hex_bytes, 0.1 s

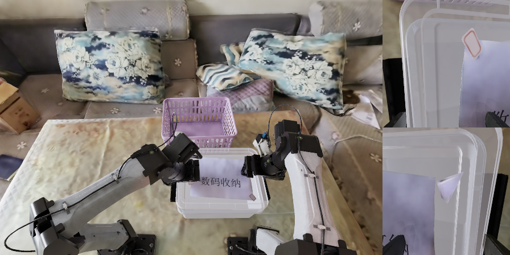R 217 627 297, -26 95 17, 97 26 2, 79. L -18 637 298, 29 91 30, 96 -29 -3, 79. Camera 819, 0 78 62, 100 0 0

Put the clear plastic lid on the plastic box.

8048257FF80080080027A7FA7E08097F5805806266
